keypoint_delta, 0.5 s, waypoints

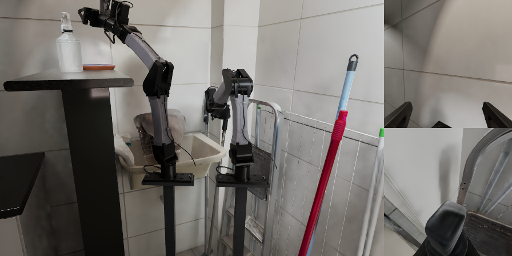R 199 309 1409, 55 39 74, 79 4 -61, 28. L -444 -194 1198, -76 -37 53, 57 1 82, 91. Camera 476, 0 26 97, 100 0 0

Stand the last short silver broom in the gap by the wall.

R501487499526495485482492518 L500500500502500503497500496
